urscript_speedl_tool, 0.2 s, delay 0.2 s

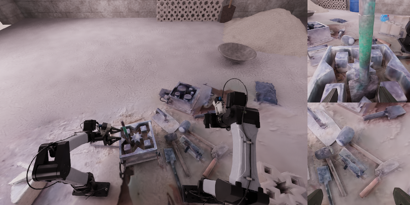R 302 578 365, -1 89 46, 100 2 -1, 92. L -225 738 383, 98 13 15, 16 -8 -98, 55. Camera 922, -1 75 66, 100 2 0

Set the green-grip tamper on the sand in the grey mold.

speedl(in_tool([0.000, 0.000, 0.000, 0.00, 0.00, 0.00]), a=5) # right
rq_move(0) # right
speedl(in_tool([0.008, 0.002, -0.020, 0.09, 0.03, 0.01]), a=5) # left
rq_move(100) # left
